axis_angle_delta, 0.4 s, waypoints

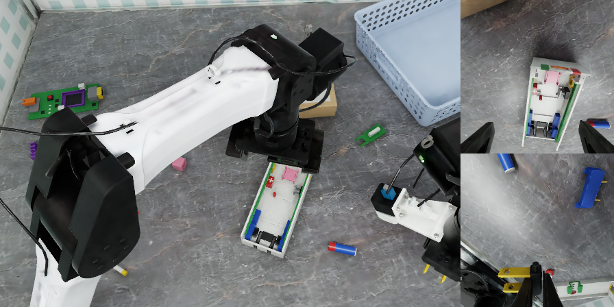R 170 -224 101, 2 -4 -100, 86 -51 4, 10. L 312 8 100, 3 2 -100, -19 -98 -3, 88. Camera -1 5 713, 47 11 -88, 6 -99 -9

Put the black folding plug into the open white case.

right gripper: 0.4
left position: -0.8 -1.8 -1.9; rotation: -0.20 0.18 -0.96 7.2; gripper: 8.8
